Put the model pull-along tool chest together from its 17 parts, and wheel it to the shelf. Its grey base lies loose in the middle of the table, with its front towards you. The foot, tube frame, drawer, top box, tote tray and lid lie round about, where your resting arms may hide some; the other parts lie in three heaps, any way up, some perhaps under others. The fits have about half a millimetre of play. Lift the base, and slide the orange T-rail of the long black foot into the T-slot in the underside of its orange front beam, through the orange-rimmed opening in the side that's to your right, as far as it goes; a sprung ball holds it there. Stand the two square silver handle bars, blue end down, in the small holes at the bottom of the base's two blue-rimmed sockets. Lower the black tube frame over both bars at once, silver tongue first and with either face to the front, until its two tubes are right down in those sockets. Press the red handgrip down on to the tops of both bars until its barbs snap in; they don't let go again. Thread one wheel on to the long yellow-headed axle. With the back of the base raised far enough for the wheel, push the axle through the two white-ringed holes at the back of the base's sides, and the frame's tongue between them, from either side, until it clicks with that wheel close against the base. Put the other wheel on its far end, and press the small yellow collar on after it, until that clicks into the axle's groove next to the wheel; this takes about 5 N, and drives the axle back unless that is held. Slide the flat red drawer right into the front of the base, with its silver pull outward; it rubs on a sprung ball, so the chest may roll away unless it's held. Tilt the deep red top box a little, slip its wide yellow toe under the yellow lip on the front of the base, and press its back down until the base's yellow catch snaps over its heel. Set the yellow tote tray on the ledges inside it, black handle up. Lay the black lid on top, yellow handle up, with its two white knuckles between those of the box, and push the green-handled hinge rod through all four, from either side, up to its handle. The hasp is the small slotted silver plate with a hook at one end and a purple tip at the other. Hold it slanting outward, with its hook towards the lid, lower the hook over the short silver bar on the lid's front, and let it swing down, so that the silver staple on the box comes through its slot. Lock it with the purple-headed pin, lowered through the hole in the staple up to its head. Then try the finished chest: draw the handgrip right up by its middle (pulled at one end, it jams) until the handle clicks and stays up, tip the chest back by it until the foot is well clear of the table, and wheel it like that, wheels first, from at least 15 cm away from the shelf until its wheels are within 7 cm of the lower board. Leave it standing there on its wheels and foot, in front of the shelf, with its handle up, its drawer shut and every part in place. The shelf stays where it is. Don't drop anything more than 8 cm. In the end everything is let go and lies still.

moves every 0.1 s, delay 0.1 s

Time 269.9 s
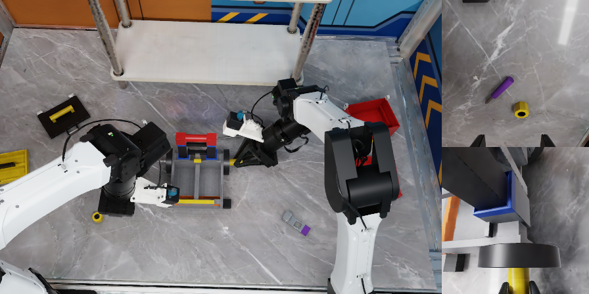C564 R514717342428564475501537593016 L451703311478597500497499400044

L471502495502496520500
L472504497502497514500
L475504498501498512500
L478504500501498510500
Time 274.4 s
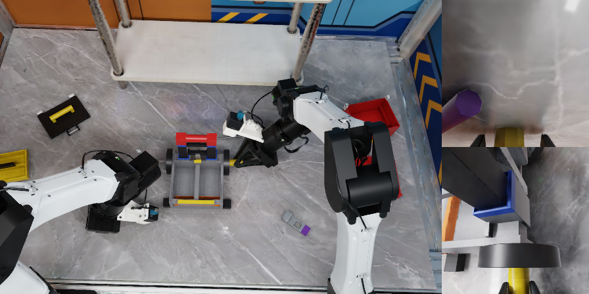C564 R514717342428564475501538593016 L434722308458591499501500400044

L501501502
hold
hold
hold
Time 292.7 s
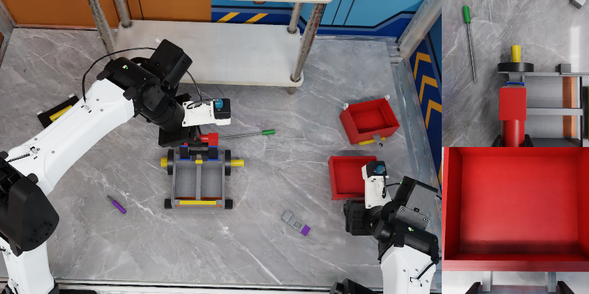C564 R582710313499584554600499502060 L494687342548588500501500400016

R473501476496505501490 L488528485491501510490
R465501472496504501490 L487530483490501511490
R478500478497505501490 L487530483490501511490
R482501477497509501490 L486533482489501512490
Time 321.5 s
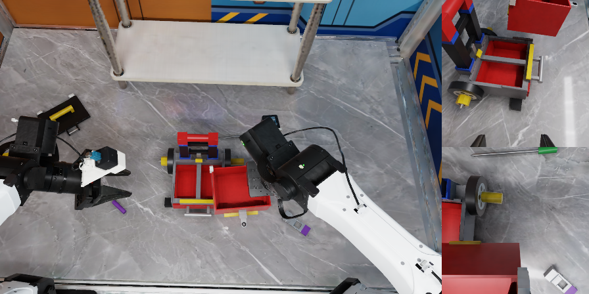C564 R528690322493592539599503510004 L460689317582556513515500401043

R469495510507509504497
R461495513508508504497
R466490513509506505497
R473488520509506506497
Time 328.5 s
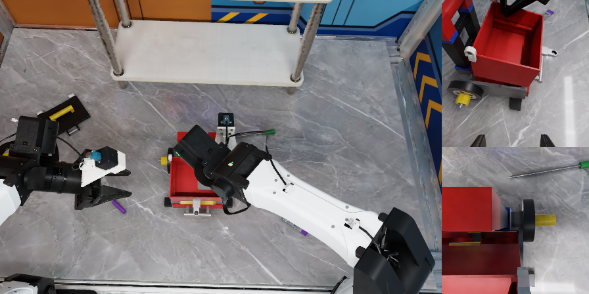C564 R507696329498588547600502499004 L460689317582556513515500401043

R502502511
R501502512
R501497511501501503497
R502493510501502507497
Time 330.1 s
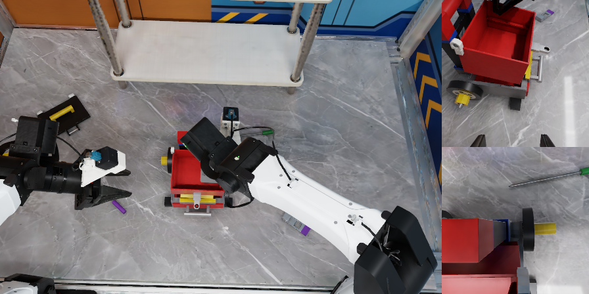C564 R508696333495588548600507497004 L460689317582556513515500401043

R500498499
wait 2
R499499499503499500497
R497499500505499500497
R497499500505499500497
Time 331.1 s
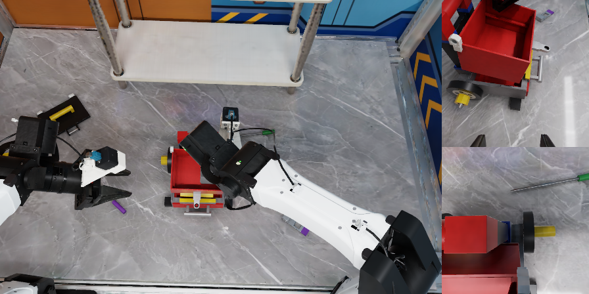C564 R508694333495585552600507498004 L460689317582556513515500401043

R498502499
R498502499
hold
hold
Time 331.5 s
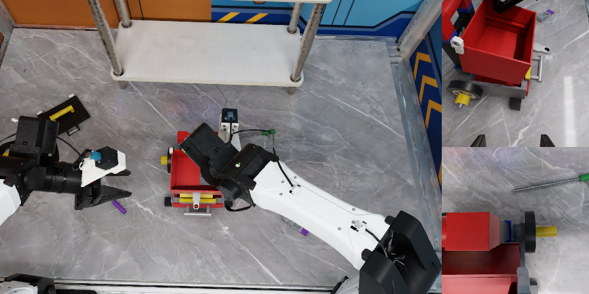C564 R507695332495585553600507499004 L460689317582556513515500401043

hold
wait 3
R501503501
R502505502500501500497
R501507501
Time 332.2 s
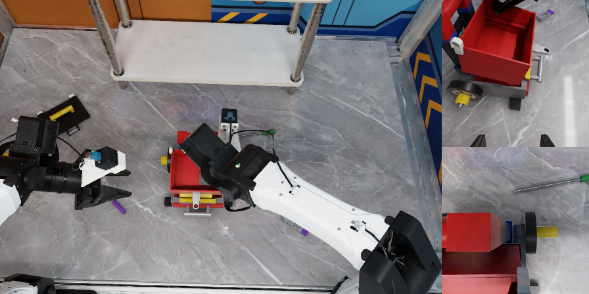C564 R507695332495585553600507499004 L459689317582556513515500401043

R501508501
R502506502
R503504502
R505501502
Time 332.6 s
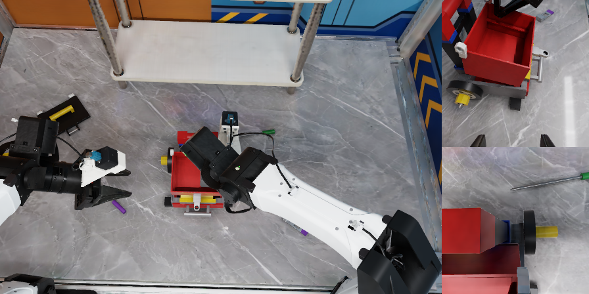C564 R508697332495585553600507498004 L459689317582556513515500401043

R507500502
R504500501499501498497
R502500500499501496497
R500501500499501494497
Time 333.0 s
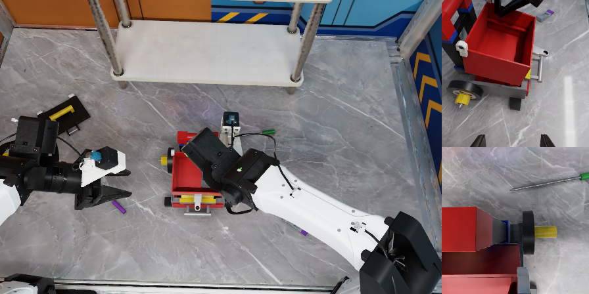C564 R508697332495584554600507499004 L459689317582556513515500401043

R499501501499501493497
R498502498498501494497
R499505495497501496497
R501505495497502497497
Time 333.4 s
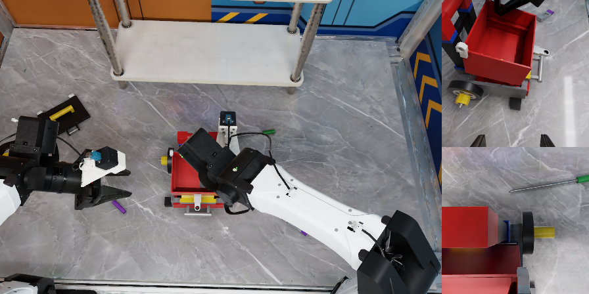C564 R508696332497584555600504499004 L459689317582556513515500401043

R500506493496501497497
R500506491495501497497
R500505492495501498497
R500505493495501498497
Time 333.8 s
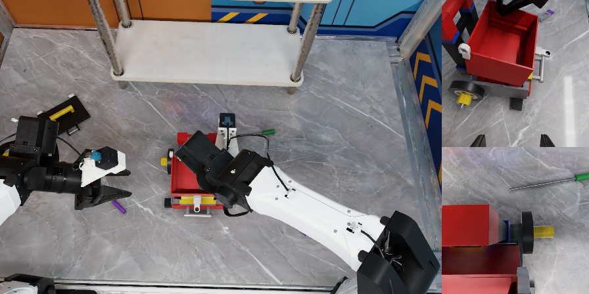C564 R508696331499584555600503498004 L459689317582556513515500401043

R500505495496501498497
R500504496496500498497
R500504496496500498497
R500504497496500498497
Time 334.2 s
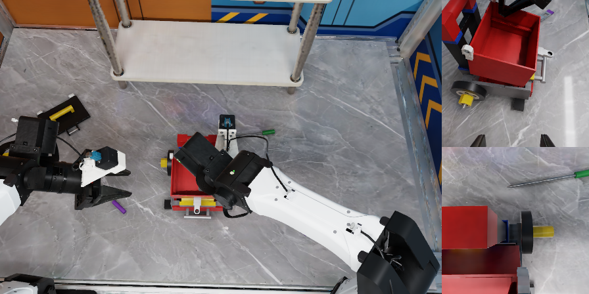C564 R508696330499584554600502498004 L459689317582556513515500401043

R499504497497500499497
R499505497497500499497
R499505497
R499504498
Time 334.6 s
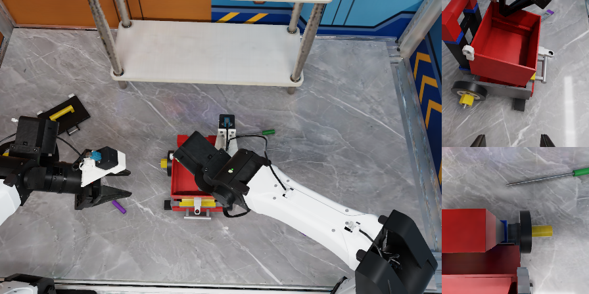C564 R508696330500585553600501497004 L459689317582556513515500401043

R499502498
hold
hold
R500499502
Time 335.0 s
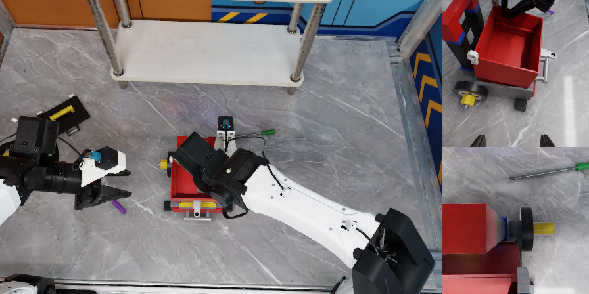C564 R508697329500586551600501498004 L459689317582556513515500401043

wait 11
R500499499
R500498497
R500498495
R500498493
R500498491
R500498489
R501498490
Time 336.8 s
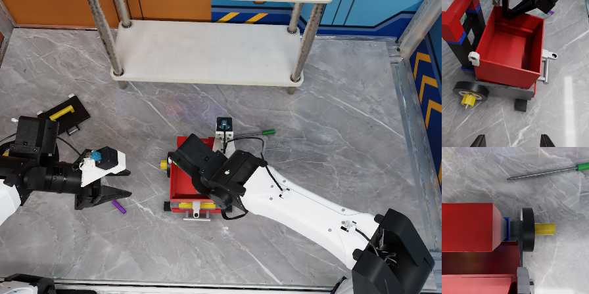C564 R507697328501586551600500498004 L459689317582556513515500401043

R502498492
R502498493
R503498494
R503498494
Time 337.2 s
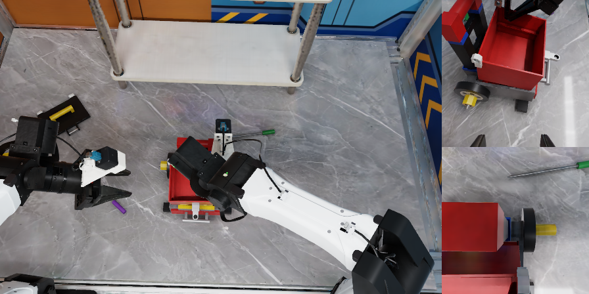C564 R507697328501586551600500498004 L459689317582556513515500401043

R503498494
R503498494
R502498495
R502498498
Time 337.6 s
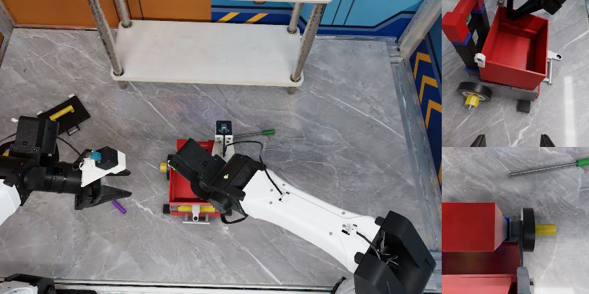C564 R507697326501586551600500498004 L459689317582556513515500401043

hold
hold
R501503500
R500504500
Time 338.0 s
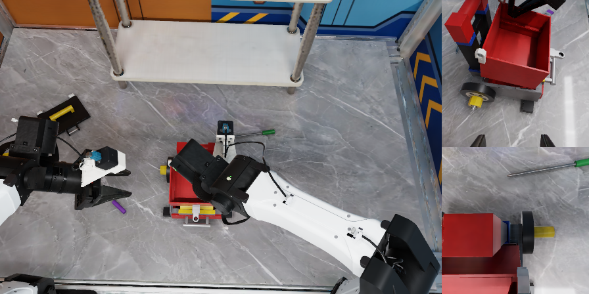C564 R507696326500586552600501498004 L459689317582556513515500401043

R500503500
R500503501
R500503500
R500503500
R500502501
R500502501
hold
hold
R499502500
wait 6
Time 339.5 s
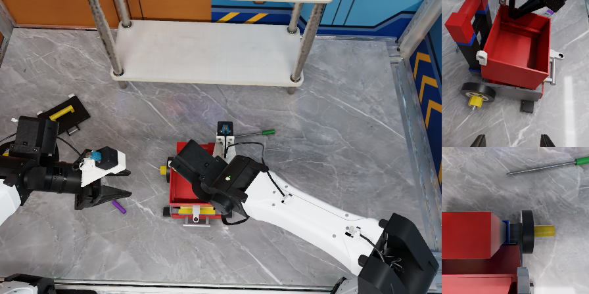C564 R507697326500586551600501498004 L459689317582556513515500401043

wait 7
R500500497501501500497
R500501494
R501500496
R500498500
R501497504
R501497506
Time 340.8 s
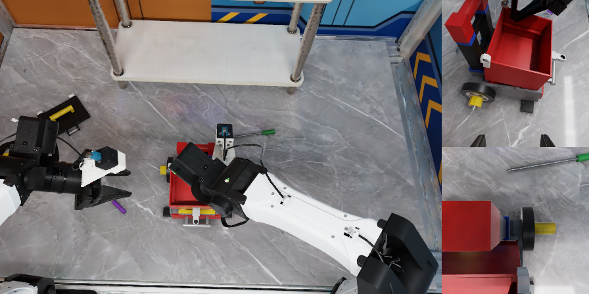C564 R507698325501586551600501498004 L459689317582556513515500401043

R501493506502502504497
R501488504502501507497
R500489504502501507497
R500488502502501506497
R499489502503500505497
R499490501502500504497
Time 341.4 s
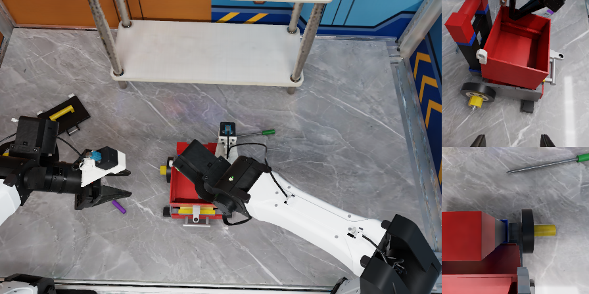C564 R508697326499586551600503497004 L459689317582556513515500401043

R500490501502500504497
R500489501502500504497
R500490501502500503497
R500494501
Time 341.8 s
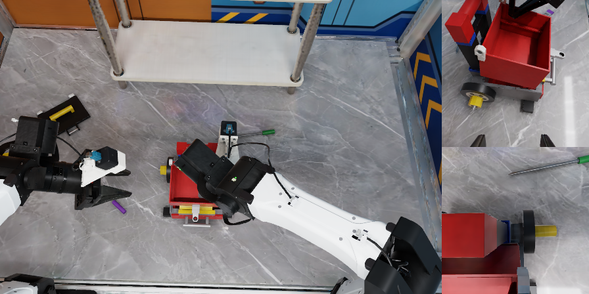C564 R507696326496586552600506497004 L459689317582556513515500401043

hold
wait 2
R500504501
R500507501
R500510500
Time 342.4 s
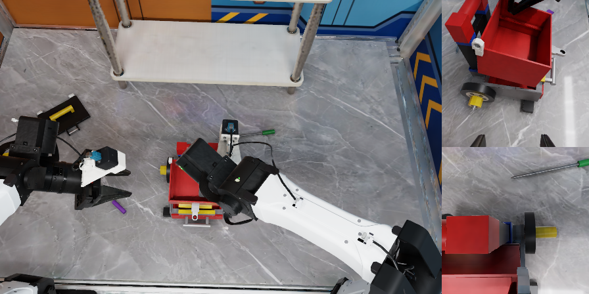C564 R507695326495585552600507497004 L459689317582556513515500401043

R500511500
R501508500
R501505501
R503503501
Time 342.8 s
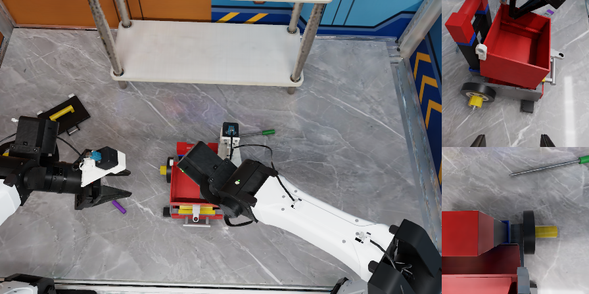C564 R508697326495585552600507497004 L459689317582556513515500401043

R505502501
R503501499500500498497
R500500498501500496497
R499499498501500494497
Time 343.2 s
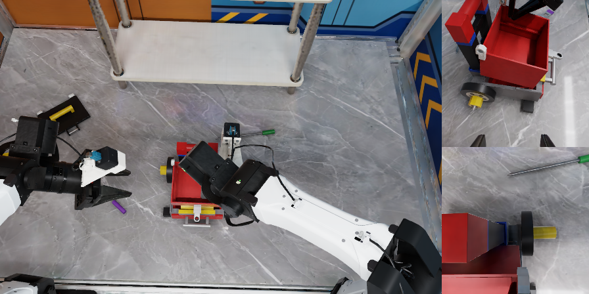C564 R508698326495585552600507497004 L459689317582556513515500401043

R499499499501501493497
R499499496500501493497
R499501494499501495497
R500501494499501496497
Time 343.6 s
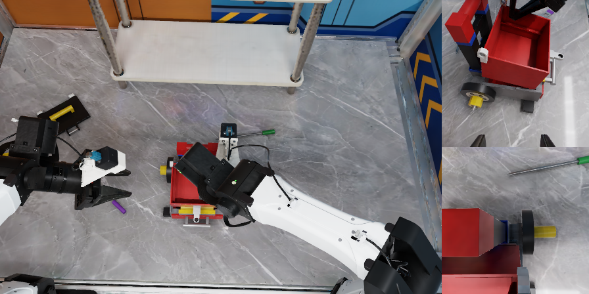C564 R508698326498585552600504498004 L459689317582556513515500401043

R500500494499501497497
R499500492499501497497
R499500492499501497497
R499500493499501497497
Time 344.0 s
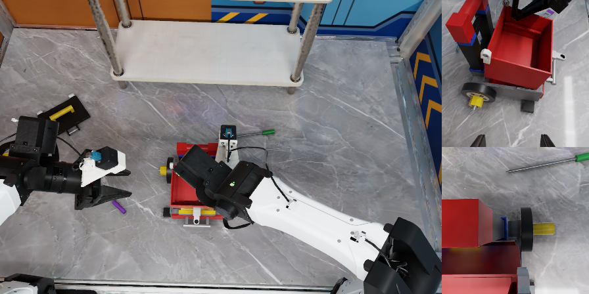C564 R508698325499585552600503497004 L459689317582556513515500401043

R499500494498500497497
R499500495
R499500495
R498500496
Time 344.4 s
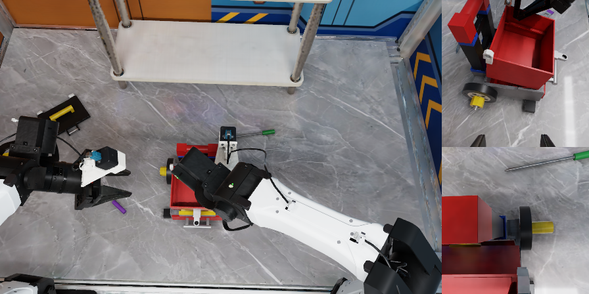C564 R508697324500585552600502497004 L459689317582556513515500401043

R498500497
hold
hold
hold
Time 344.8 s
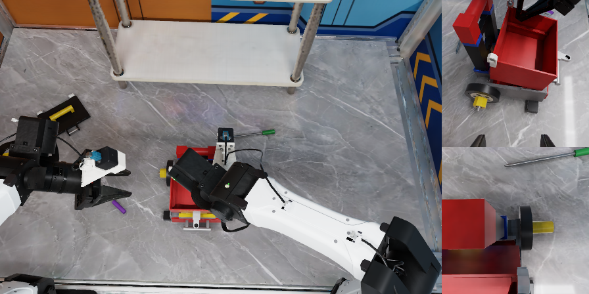C564 R508698323501586551600500497004 L459689317582556513515500401043

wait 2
R500501500499500500497
R500502499497499500497
R500503499495499500497
R500504499493499501497
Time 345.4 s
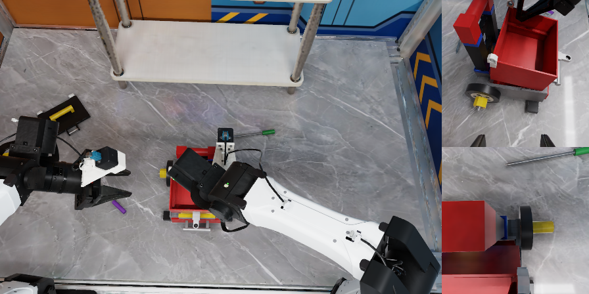C564 R508698323501587550600500497004 L459689317582556513515500401043

R500505500493499501497
R501505500492499501497
R500505500492499500497
R500506500492499500497
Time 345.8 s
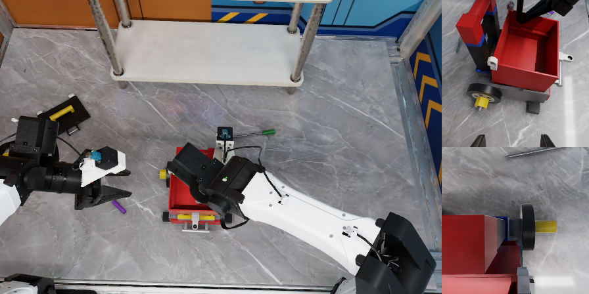C564 R507699322501589545600500497004 L459689317582556513515500401043

R500506499492499500497
R501506499491499501497
R501507498492498500497
R502508497492498500497
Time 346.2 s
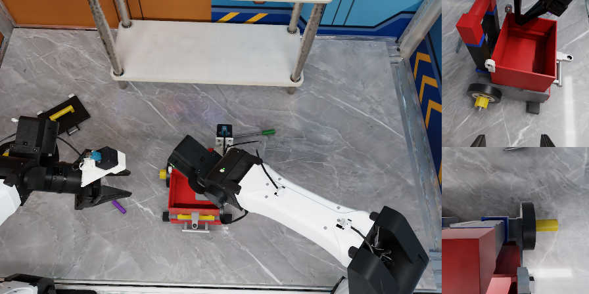C564 R507700323502592539600500496004 L459689317582556513515500401043

R502509496492498500497
R503510496492498499497
R502509495493498499497
R502509495494498499497
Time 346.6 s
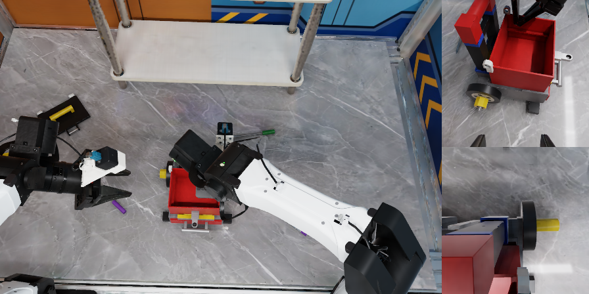C564 R507700323501593536600500496004 L459689317582556513515500401043

R503507495495498499497
R503507495495498499497
R503507495495498499497
R502507495495498499497
R502507495496498499497
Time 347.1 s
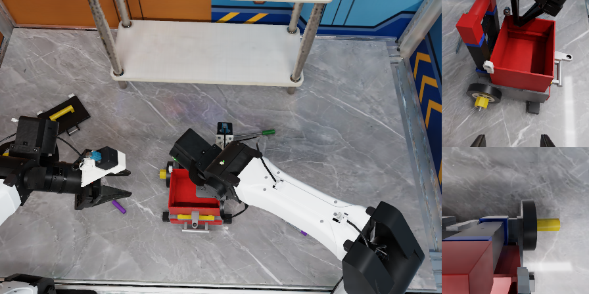C564 R507701323501594535600500496004 L459689317582556513515500401043

R502506496497499499497
R502504497
R502504497
R503503498
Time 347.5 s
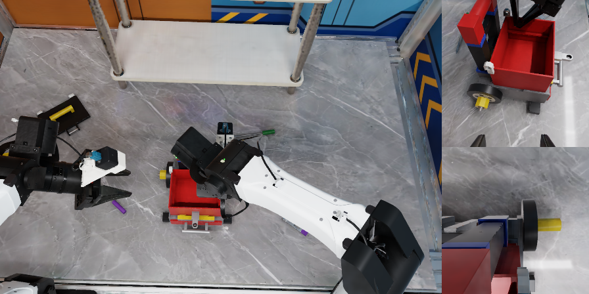C564 R507701323500594533600501497004 L459689317582556513515500401043

R503503498
R503503498
R503503498
R503503498
R503503498
R502503498
R502503498
R502503498
R502503498
R501502499499500499516
R500501500500500500516
R500500500500500500512
R496494505503501502500
R495488504503501503500 L485503504499500505486
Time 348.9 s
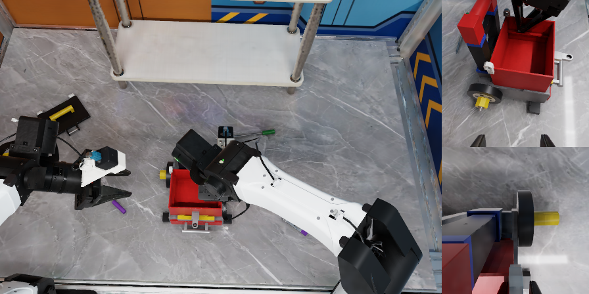C564 R509703321503595530600498497018 L459689317582556513515500401043

R494483503504501503500 L470505507498499509486
R494479502504501503500 L460507510498499513493
R494472500504501503500 L456508507498500515500
R492466501505501504500 L456510503497502517500
